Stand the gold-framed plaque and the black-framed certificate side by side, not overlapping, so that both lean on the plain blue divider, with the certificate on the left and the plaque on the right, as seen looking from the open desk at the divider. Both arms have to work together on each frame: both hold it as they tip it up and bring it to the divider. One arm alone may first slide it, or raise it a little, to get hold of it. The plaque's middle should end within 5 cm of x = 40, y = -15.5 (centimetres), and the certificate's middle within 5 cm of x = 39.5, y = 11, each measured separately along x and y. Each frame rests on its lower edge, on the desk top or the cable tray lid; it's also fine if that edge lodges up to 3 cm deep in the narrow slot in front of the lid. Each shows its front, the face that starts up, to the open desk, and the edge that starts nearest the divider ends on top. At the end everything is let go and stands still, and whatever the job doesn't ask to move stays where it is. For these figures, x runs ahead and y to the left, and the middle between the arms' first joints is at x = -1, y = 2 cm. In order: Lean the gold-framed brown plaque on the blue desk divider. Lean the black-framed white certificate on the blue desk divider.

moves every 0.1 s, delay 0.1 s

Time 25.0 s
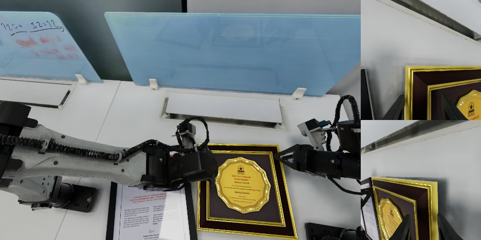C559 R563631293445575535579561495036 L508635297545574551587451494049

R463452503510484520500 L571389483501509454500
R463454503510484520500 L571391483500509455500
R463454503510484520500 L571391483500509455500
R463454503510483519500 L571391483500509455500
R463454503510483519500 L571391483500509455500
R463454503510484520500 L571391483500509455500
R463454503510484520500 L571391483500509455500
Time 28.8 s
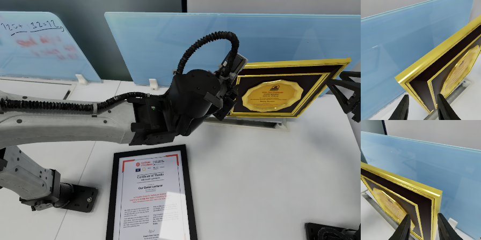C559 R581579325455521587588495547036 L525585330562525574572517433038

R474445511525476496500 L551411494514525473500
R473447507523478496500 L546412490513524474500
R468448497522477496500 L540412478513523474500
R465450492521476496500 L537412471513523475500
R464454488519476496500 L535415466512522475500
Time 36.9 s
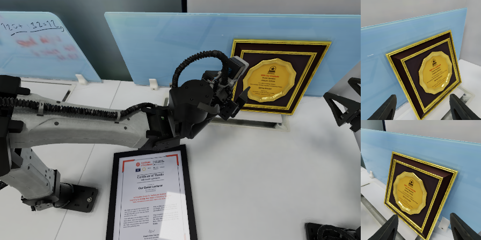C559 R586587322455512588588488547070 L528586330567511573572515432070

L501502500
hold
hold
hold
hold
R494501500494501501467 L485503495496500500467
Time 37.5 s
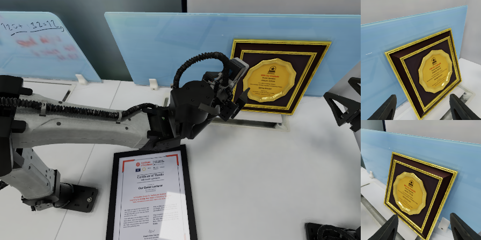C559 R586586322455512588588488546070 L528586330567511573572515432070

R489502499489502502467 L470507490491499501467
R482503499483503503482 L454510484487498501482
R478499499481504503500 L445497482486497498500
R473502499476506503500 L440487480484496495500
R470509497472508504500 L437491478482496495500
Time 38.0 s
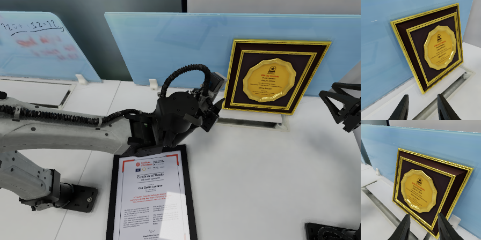C559 R579587322452522585587495550037 L515596326564525573573511432038

R462514495469510504500 L432502475478496497500
R459519494466512503500 L429512473476496499500
R453524493464513502500 L427518471473496500500
R452526492464515502500 L427521470472496501500
R449526490465516501500 L429524470471495502500
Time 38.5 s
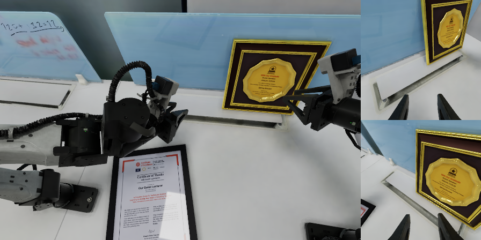C559 R553591318450551570586518548037 L487598314561544565576489436038

R447525489467516501500 L430527472470494504500
R445524488469515501500 L432530472469494505500
R444524487471515501500 L434531471469495505500
R444525485472514501500 L436532469468495505500
R443525483473513500500 L439532467468496505500
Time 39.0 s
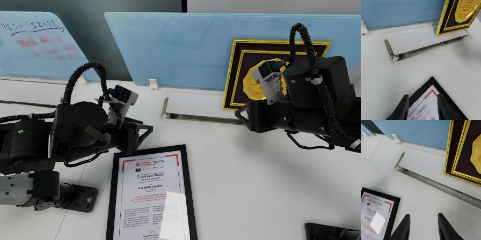C559 R526602313454574549588535531037 L463605306556566551581470449038

R443527480474512500500 L443533465467496506500
R442529477474511500500 L445534463466497506500
R447532472474510500500 L449534460463497506500
R451534468474509500500 L452534457462498505500
R463535463476508500500 L459532455461499504500
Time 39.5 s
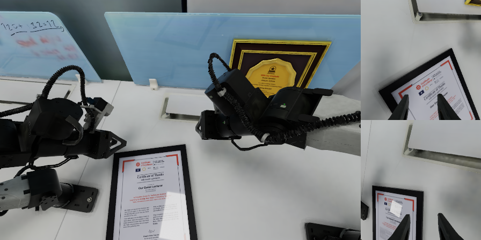C559 R502613306456585529590543512037 L443616298547584527587459474038

R471535460477506500500 L465530453461500503500
R487532460481505500500 L475525454464502501500
R497529463485504500500 L482521457467503500500
R502522473490503499500 L489514465477505499500
R502513482494502499500 L494506474486505498500
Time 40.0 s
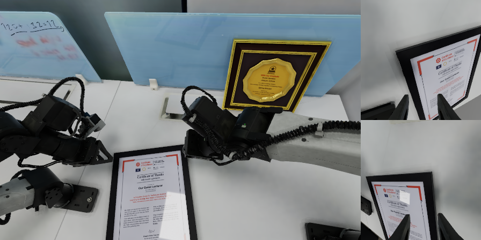C559 R497625294456589515590544499037 L433625288543590497590457497038

R497500491 L498500481493505497500
R497499493 L498499486496504497500
R499500492 L498500488497504498500
R500500491 L497500488497503499500
R500501492 L497500490498502499500
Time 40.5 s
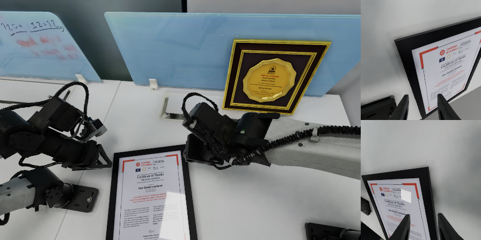C559 R496626293456589513589545496037 L433626285544589489589455497038

R502501494 L498500493
R503501497 L499500496
R504501498
R504501498
R503500498
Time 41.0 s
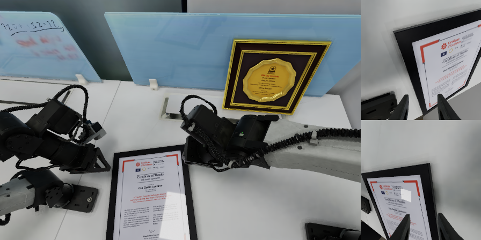C559 R496626291456589513589545496037 L432626282545588487589454497038

R503500499
hold
hold
hold
hold
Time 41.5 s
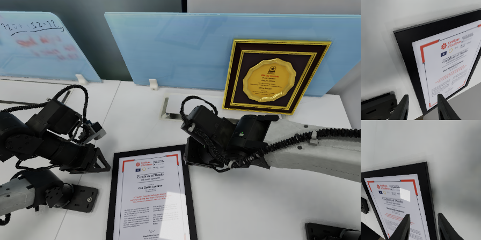C559 R496627291457590512590544496037 L432626282545588487589454497038

hold
R497510499 L501511499
R495522498500499500500 L503523497
R494529499 L503530498
R491532502 L506528504
R491534503 L507521510503498498500
R491534503 L508517511504498498500
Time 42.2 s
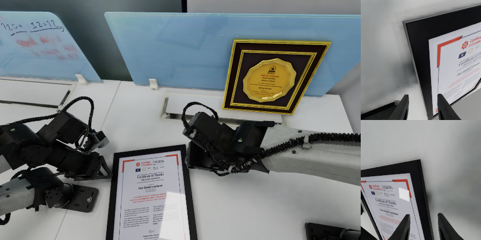C559 R498632290458590511590543496037 L431635279543589484590456498038

R491529503 L507514510503498498500
R491524504 L506512508503498499500
R491519504 L505507507
R492516503 L504505506
R493514502 L501505504
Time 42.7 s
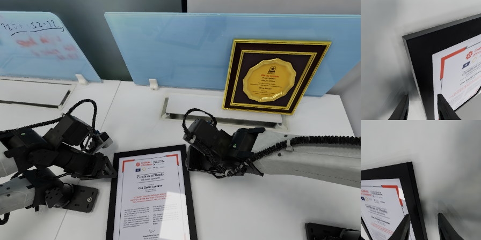C559 R497638290457590511590543496037 L433639281546588487588453497038

R494513502 L500505503
R495514501 L500505503
R497512501 L500505503
R498509500 L499505503
R501509499 L498505502
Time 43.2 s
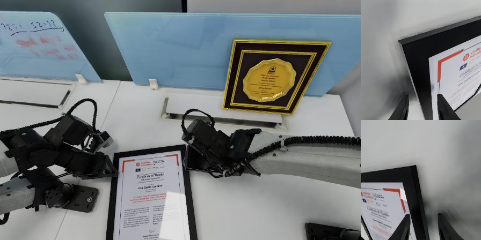C559 R495639291455588512589546497037 L433639281547587488588452497038

R503509498 L497505500
R505509497499499497500 L497504500
R505509497498500496500 L496504499
R506509497498500496500 L496504499
R506509497498500496500 L496504499
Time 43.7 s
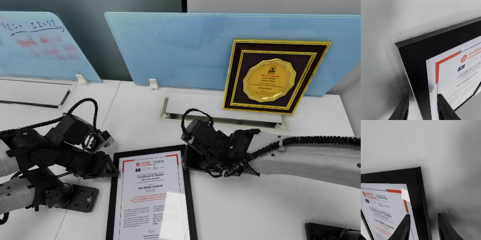C559 R494639291454588513588547497037 L434639282548587488587452498038

R501504496498500496500 L499502500
R495499495498500496500 L501499500
R490499495498500497500 L506499501
R488499495498500497500 L510499503500500502500
R484491496499499502500 L515493509503500497500
R476483496500497508500 L521487515506500491500
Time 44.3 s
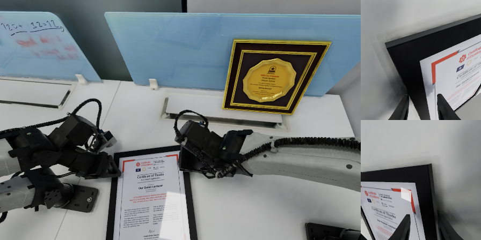C559 R491639290455588512589546497037 L436639281545588487589454497037

R466474495502495514500 L528481519509501485500
R456466494503493519500 L535475523511502480500
R445457493504491525500 L542469527513504476500
R435448492504489530500 L549463531515505472500
R435449492504489529500 L549463531515505472500
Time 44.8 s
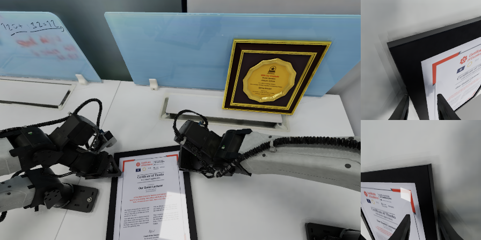C559 R491639290455588512589546497037 L436639281545588487589454499038

R436449492504490529500 L549463531515505472500
R436449492504490529500 L549463531515505472500
R436449492504490529500 L549463531515505472500
R436449492504490529500 L549463531516505472500
R436449492504490529500 L549463531516505472500
R436449492504490529500 L549463531515505472500
R436449492504490529500 L549463531515505472500
R434443493505489531500 L550460531516505471500
R431438494506489533500 L552458531516505470500
R431431495507489534500 L553453532517506469500
R431423495507489534500 L554448531517506469500
R430416495508489535500 L555443531517506469500
R430409496509489536500 L556437531517506469500
R431401496510489537500 L558431531519506468500
R431394497512489538500 L559425532520506467500
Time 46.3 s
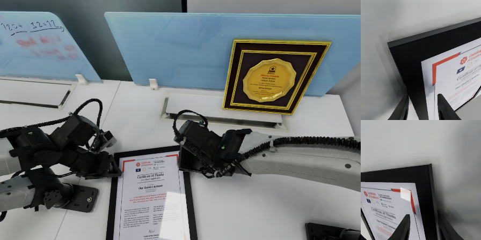C559 R491639290455589511589545497037 L436639281544589487590456499038

R432386497514489538500 L562418532523506466500
R433378497517490540500 L564413532524506465500
R433370497519490541500 L564410530526506465500
R432365498521490543500 L564409529526505464500
R432363497522489544500 L563406527526504464500
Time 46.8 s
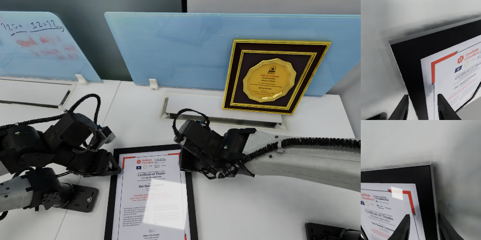C559 R493635290458589515590543499038 L438632283543590496590457493038

R432363497523489545500 L563403526526504463500
R433361498524489546500 L564399525526503463500
R434361498525489546500 L565396524526503462500
R436362498526489547500 L566394523526503461500
R438363498526489547500 L566392522525503460500
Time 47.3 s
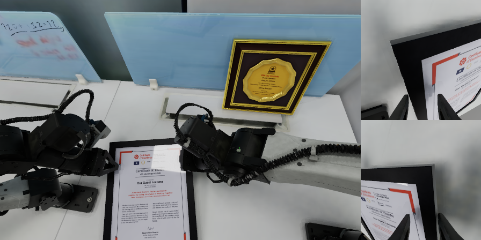C559 R493625290456587524590544505038 L438624284540591508591461487039

R441365498526489547495 L567392521525503459500
R442366498526488547495 L567392520524503459500
R441374497522488546500 L567401518520503458500
R438382497519488545500 L565409517516504458500
R437389496517488545500 L564416515513504458500
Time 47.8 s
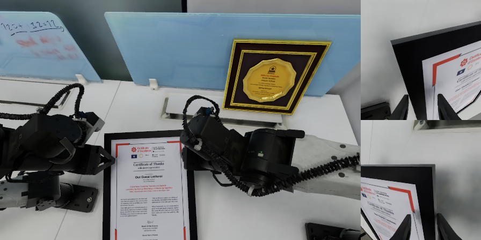C559 R495615291453582533588545512035 L440614286538590522592466481039

R436391495516488544500 L564417513512505458500
R437392495516488544500 L564418513512506458500
R437392495516488544500 L565417512512506458500
R437392495516489544500 L565417512512506458500
R437392495516489544500 L565417512512506458500
R440385496518488545500 L565410513515506458500
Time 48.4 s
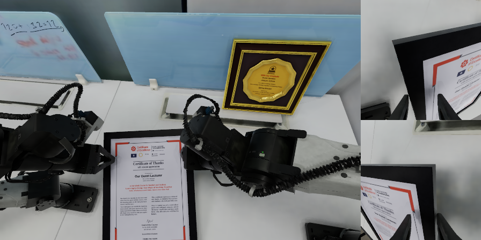C559 R495615291453581534588546513035 L439614287538590523592466482039

R443379497521488546500 L566403514518506458500
R447372498525488546500 L566396516522506458500
R450367499527488547500 L565392517523505457500
R452363501531487547495 L563389518526506458500
R454360502533487547495 L560388519527506458500
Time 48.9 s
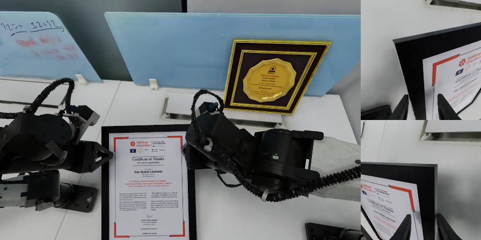C559 R496609292450577539587547519034 L441607289539586532592468476039

R458357505537486546495 L556386521530509460494
R461355507539486545500 L553386522533511461494
R465354510542487543500 L551387522536514463493
R468354512544487541500 L549387522539516464500
R472358514544488539500 L550390522541518464500
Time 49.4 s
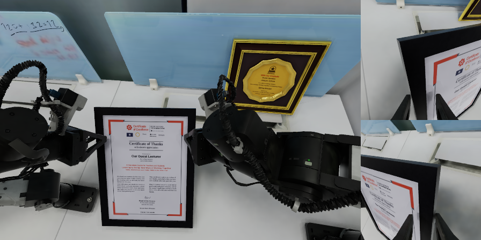C559 R497595298443560556582544537030 L441593297542573554589477461032

R475361513542489537500 L549390521543519465500
R477367511540489535500 L548396521544520468500
R478372506537488532500 L546404519545522472500
R479378502539485526500 L545410517543523475500
R479382500542483519500 L544412514542525477500
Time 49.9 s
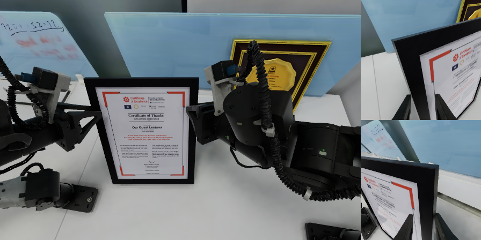C559 R499583310443542571582534546030 L442581308548548573585494448032

R480386499545481512500 L545412511539527477500
R480391498546481507500 L546413508537529478500
R481396499546480502500 L547414505534531479500
R482399500545481499500 L548417504532532482500
R481401503538482504500 L549424504528532484500
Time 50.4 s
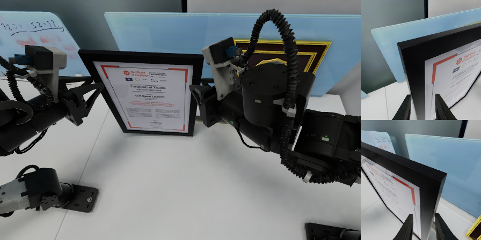C559 R502574319444528578582503557029 L444570322551524582583508446032

R479403504530483509500 L548429504524533486500
R477408505524483514500 L548432503522533488500
R476413504521483516500 L549431502521535488500
R475420503519483516500 L550427501522535487500
R474426502518483516500 L550423500523536486500
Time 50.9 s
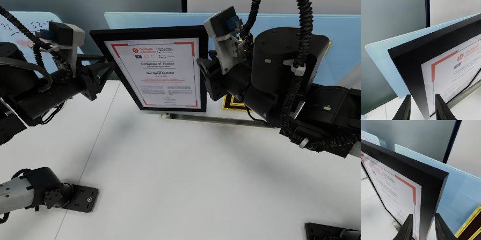C559 R506566332449521584583487554029 L449571338555523580580511442032

R472431502517483515500 L550418499525536486500
R472435503516483514500 L550411499527535485500
R474439501515484513500 L547408496529532484500
R475443498514484512500 L543408493529530484500
R472445489514482511500 L540409482529529485500
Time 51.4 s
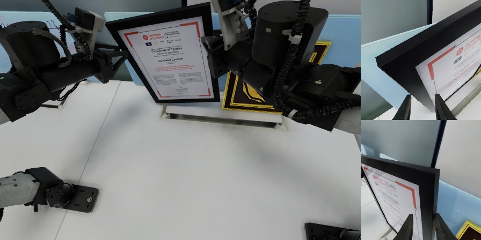C559 R509562343454516587587487548029 L453575351561527574576508435032

R469447483513481511500 L537409476529527485500
R468448479513481511500 L535410472529526486500
R468448478513481510500 L535411472529526486500
R468449478513481510500 L535411472528526486500
R468449478513481510500 L535411471528525486500
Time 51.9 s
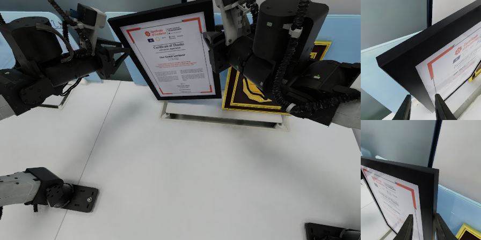C559 R510561345455515588587487547029 L454574353563526573574507433032

R468449478512481510500 L535412471528525486500
R467450477512481510500 L535413471528525486500
R468450478512481510500 L535413471528525486500
R468451478512481510500 L535413471528525486500
R468451478512481510500 L535413471528525486500
R467454477512480510500 L535412470527525486500
R467458476512480510500 L536411469527526486500
R467462475512480510500 L536410468527526486500
R467466473511480509500 L536410467527526486500
R467474471511480509500 L536412465526526487500
